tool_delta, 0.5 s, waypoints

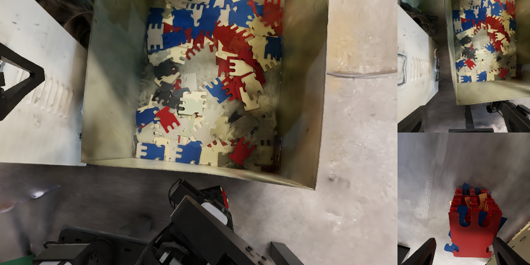R -10 712 -100, 3 100 -2, -25 2 97, 72. L -239 212 110, 10 89 44, 99 -3 -16, 92. Camera 803, -8 98 17, 100 8 0

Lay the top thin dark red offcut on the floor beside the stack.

R503510502497503499499
